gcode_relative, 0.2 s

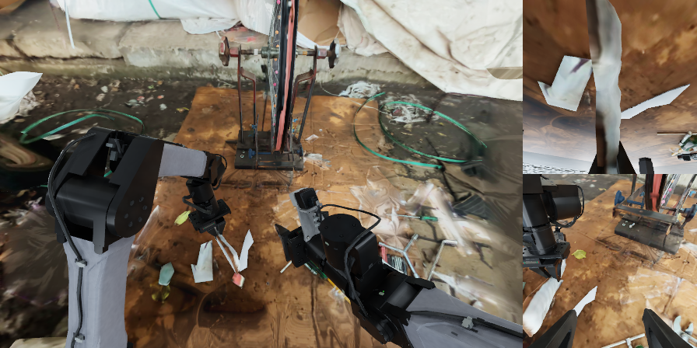R 276 -60 247, 76 42 -50, 47 -88 -4, 65. L 311 134 90, -33 -16 -93, 54 -84 -5, 8. Camera 52 5 711, 61 0 -79, 1 -100 0

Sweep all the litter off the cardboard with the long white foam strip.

T1 G91 G1 X3.8 Y-49.0 Z10.6 A-2.4 B3.9 C-5.8 S65.3
T2 G91 G1 X-14.1 Y-39.9 Z-1.3 A2.0 B-4.4 C-9.2 S2.3
